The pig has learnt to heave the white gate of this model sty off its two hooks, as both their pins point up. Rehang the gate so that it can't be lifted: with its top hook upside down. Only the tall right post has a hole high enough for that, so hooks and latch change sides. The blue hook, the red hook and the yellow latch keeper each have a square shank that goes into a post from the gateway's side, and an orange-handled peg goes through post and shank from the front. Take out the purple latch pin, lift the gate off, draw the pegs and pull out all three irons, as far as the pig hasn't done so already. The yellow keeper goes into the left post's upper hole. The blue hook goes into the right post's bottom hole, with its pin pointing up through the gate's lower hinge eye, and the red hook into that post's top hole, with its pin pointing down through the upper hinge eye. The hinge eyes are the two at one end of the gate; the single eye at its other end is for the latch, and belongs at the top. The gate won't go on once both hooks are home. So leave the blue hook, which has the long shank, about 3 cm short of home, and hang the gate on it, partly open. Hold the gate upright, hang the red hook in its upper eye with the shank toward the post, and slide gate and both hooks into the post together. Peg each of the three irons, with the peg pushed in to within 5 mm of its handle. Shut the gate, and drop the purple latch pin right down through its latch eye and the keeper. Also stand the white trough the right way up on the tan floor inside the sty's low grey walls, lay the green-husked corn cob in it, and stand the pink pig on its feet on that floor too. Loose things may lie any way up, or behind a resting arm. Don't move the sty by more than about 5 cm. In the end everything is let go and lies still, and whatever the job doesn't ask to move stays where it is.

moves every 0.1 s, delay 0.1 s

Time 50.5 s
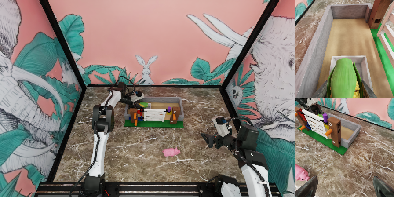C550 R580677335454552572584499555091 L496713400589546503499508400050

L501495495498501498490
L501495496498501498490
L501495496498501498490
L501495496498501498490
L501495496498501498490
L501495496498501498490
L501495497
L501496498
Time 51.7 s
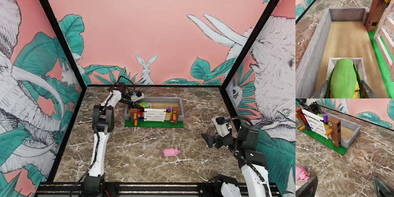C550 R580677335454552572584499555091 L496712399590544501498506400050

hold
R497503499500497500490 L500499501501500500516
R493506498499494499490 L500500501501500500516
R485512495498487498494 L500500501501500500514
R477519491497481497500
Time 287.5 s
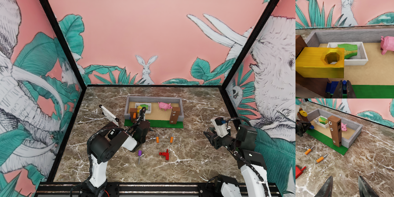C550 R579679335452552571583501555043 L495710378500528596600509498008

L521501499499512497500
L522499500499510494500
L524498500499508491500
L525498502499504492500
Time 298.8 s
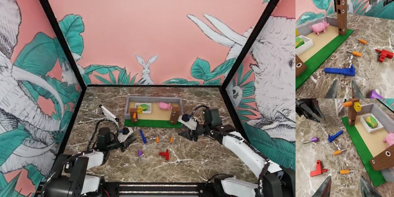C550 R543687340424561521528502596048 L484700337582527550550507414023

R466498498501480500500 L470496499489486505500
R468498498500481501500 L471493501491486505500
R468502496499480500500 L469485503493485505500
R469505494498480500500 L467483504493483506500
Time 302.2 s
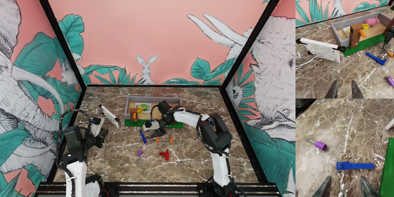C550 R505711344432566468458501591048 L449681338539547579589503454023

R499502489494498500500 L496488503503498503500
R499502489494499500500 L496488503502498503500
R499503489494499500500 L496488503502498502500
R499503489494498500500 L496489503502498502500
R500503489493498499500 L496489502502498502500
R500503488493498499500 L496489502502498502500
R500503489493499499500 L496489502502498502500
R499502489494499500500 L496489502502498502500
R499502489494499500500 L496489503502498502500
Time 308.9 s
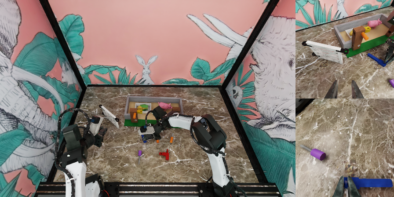C550 R498718339432564466458505591008 L448679339536546581590506456023

R501501498
R501501498
hold
hold
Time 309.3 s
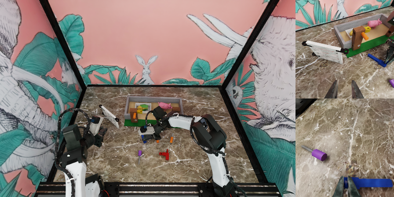C550 R498718338431563465458505591008 L448679339536546581590506456023

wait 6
R501496500
R501490501
R501480502501502499493
R501469504501504499493
R502463508501509499493
R501459514504514500493
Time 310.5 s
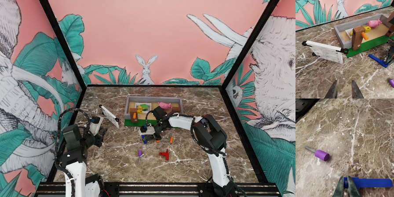C550 R499716337432564463461511591008 L448679339536546581590506456023

R500461521506520501493
R500466527507524502493
R499470532508527502493
R498471536509529503493
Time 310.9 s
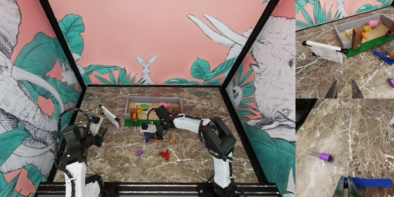C550 R502711337429566475480514597008 L448679339536546581590506456023

R497470539510530504493
R496468541511531504493
R495470541512531505493
R495471541513531505493
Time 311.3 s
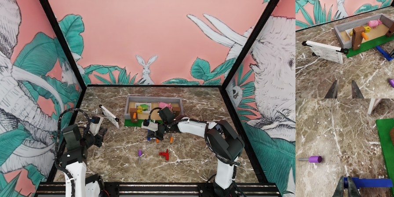C550 R503711342428570495507514599008 L448679339536546581590506456023

R496473541513531505493
R497472543513531505493
R497470544514532506493
R498468544514532506493
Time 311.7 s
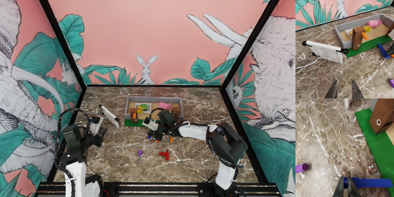C550 R504714347433573515534512593008 L448679339536546581590506456023

R498466544514532507493
R498465544515532507493
R499465544515533507493
R500467543514533507493
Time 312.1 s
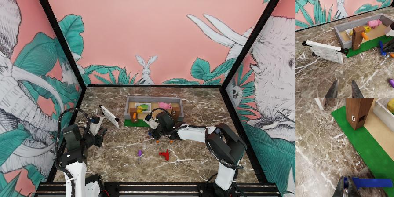C550 R505714352442574534558508581008 L448679339536546581590506456023

R501469543514533506493
R502471543513534506493
R501473544513534506493
R500472544513534506493
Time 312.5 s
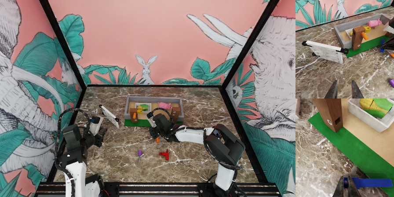C550 R507715357456574550578504562008 L448679339536546581590506456023

R501471543513534506493
R503472542512534505493
R504474540512534504493
R506476538511534503493
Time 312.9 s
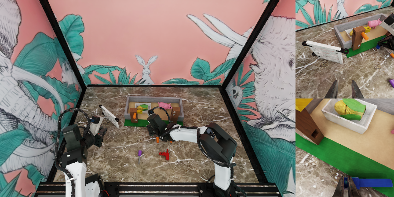C550 R507715365472573563592502538008 L448679339536546581590506456023

R508477535511532503493
R510477532511530503493
R509476527511524503493
R509476523511518502493
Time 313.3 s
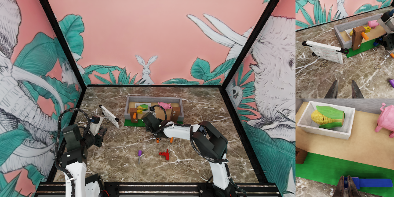C550 R508716370489572569599501514008 L448679339536546581590506456023

R509476520511514502493
R508476520510513502493
R506477520510511502493
R506477519510509502493
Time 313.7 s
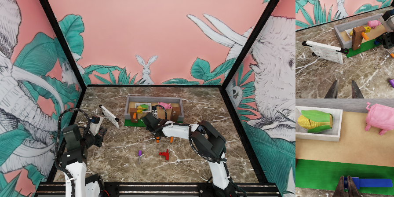C550 R510716371496572570600500506008 L448679339536546581590506456023

R507477519510507501493
R506477519510506501493
R505477518510506501493
R504477518510506501493
R504477518510506501493
R504477518510505501493
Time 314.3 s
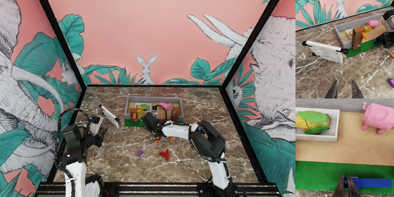C550 R511716371497571570600500505008 L448679339536546581590506456023

R504477518510505502493
R503477518510505502493
R503477517510505502493
R503477517510505502493
R503477517510505502493
R503477518510505502493
R503477517510505502493
R502478516509505502493
R502478516509504502493
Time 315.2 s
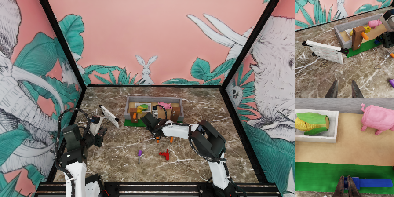C550 R511716371498571571600500504008 L448679339536546581590506456023

R502479515509504502493
R501479515509504502493
R501479515508504502493
R502479515508504502493
R501479515508504502493
R501479515508504502493
R501479515508504502493
R501479515508504502493
R501479515508504502493
R500480514508503502493
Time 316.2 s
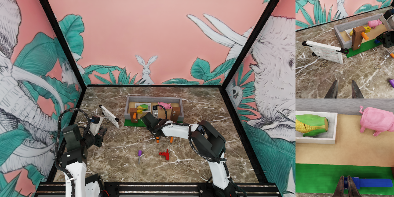C550 R512715372499569572600499502008 L448679339536546581590506456023

R498483511506502503493
R498487507504501502493
R497490504503500502493
R497490503503500502493
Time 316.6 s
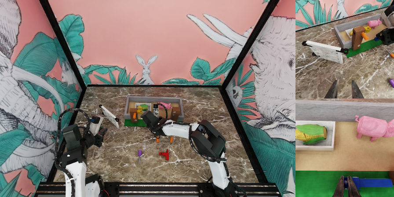C550 R512713374500567575600500500008 L448679339536546581590506456023

R497491503
R498491503
R498492502
R498492502
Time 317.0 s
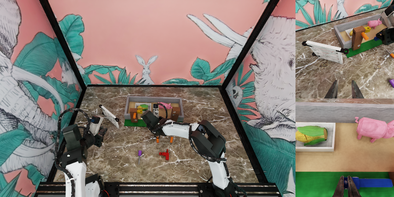C550 R512712375500566575600500500008 L448679339536546581590506456023

R498492502
R498492502
R498492502
R498492502
R498493502
R498493501
R498493501
R499494501
R499494501
R501494501
R504494502
R507494503502500501493
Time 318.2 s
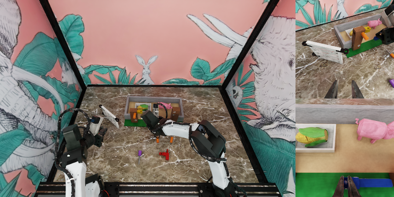C550 R512712375500565576600501500008 L448679339536546581590506456023

R509494502
R508495500
R505497498
R503499497
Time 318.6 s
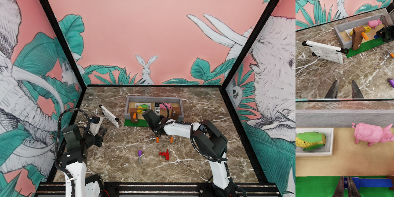C550 R514710377500564577600502499008 L448679339536546581590506456023

R503500496
R503500496
R503501496
R503500496
R503500496
R503500496
R503500496
R503500496
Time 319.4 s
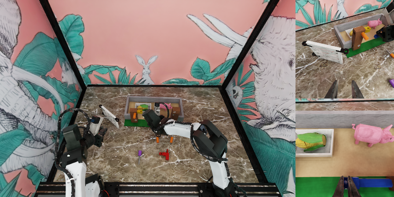C550 R514710377499564577600502499008 L448679339536546581590506456023

R502500497
R501500498
hold
hold
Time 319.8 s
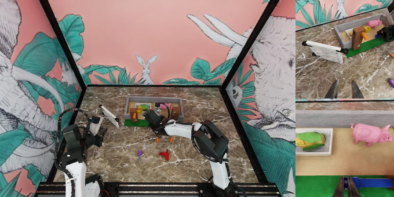C550 R515710376500564577600501499008 L448679339536546581590506456023

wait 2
R502501499
R505501499
R505500499501500500493
R503500500
hold
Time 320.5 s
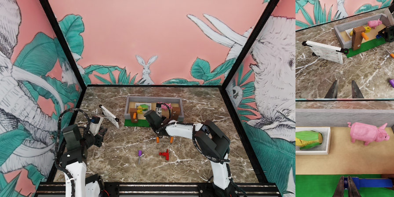C550 R516711376500564577600501499008 L448679339536546581590506456023

hold
hold
hold
hold
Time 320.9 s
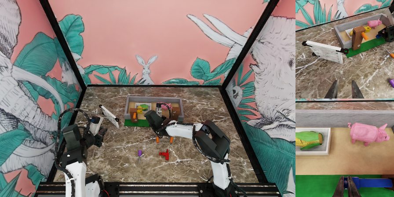C550 R516710376499563578600501500008 L448679339536546581590506456023

R501500500499500500509
R502500500
R505501500
R508501500499501499500
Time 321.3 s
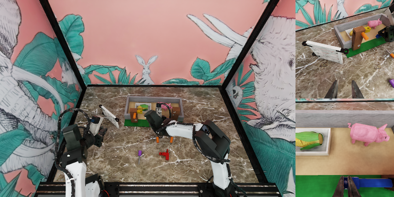C550 R516710376500563578600501499008 L448679339536546581590506456023

R508501500
R508501500499501499500
R509502500
R509502500498501499500
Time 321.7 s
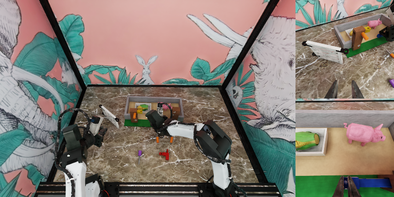C550 R519710376501563577600501498008 L448679339536546581590506456023

R509501500
R508501499
R508502499
R508502499
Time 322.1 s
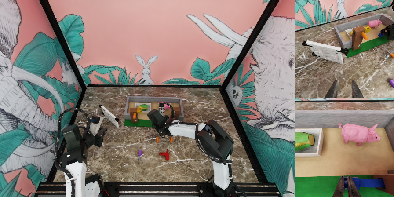C550 R522710376503564577600500497008 L448679339536546581590506456023

R507502499
R505501499
R502501499
hold
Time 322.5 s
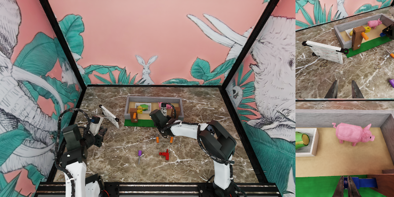C550 R525711376503564577600499496008 L448679339536546581590506456023

R498501499
R498501499
R498501499
R498501499
R498501499
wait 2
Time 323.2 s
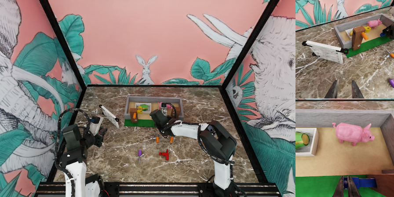C550 R524710376502564577600500497008 L448679339536546581590506456023

hold
hold
hold
hold
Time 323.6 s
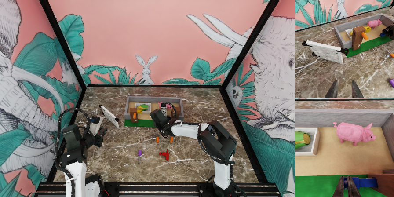C550 R524710376502565576600500498008 L448679339536546581590506456023

R501501500500500499532 L500500502499497500529
R501501500500500499533 L501500505498494500529
R501501500500500499518 L502500510497487500515
L500499516496480500500
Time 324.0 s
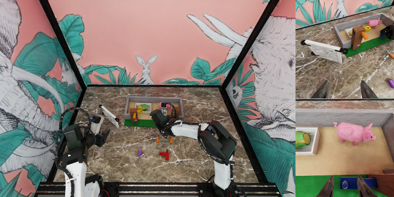C550 R524710376502565576600500498040 L450679339535548580591504458051

R500498497 L497498520496473500500
R500495494 L492497523496467499500
R501488485 L488493526498463499500
R504483477 L485491528498461499500
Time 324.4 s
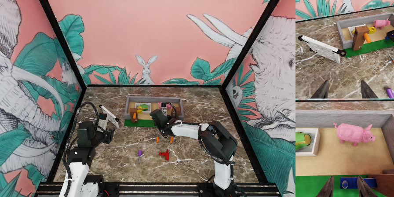C550 R524709376501564577600501498040 L454681344520555581597502474051

R510480469500498499500 L484490527500462499500
R516479465500497499500 L484488524501463499500
R519485471500498498500 L484489518502469500500
R521487474500496498500 L486488515503472500500
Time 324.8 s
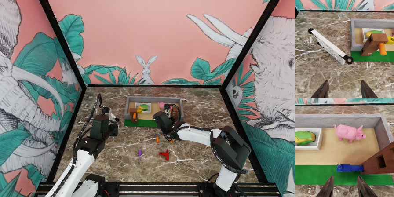C550 R529700366498562578600503500040 L455681351498560580600501502051

R522489473499494497500 L487490513502474500500
R526490469499492496500 L490494512500475500500
R517491478499494498500 L490497507499480501500
R519492480499492498500 L490498506498481501500
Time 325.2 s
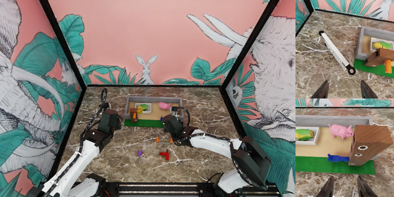C550 R537693358494560580600503506040 L455679356483560578598500521051

R523496480498491497500 L490499505498480502500
R530497476498489497500 L493500507497479502500
R522496482499491498500 L493501504497483503500
R522496484499488498500 L491504503497482503500
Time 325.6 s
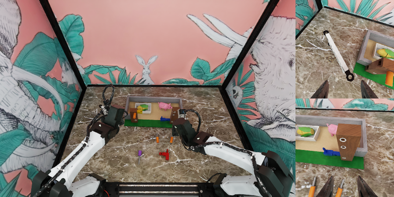C550 R546688352487558580599504513040 L456679360473562573594499535051

R524500484498486497500 L491506502497481503500
R532501481498484497500 L493508505496479503500
R520501485498486497500 L492507501497483504500
R517501484499483497500 L491509501497482504500
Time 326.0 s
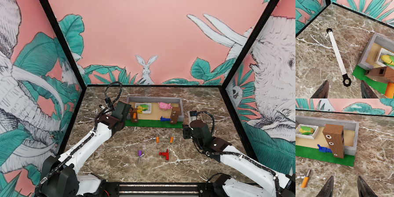C550 R558684347480555581598504521040 L456681364463565567587499549051

R519504483498481497500 L490511501496480504500
R523505481498481497500 L492512504496480504500
R522501480499480497500 L490516505496481505500
R514502480498478497500 L487517502496483506500
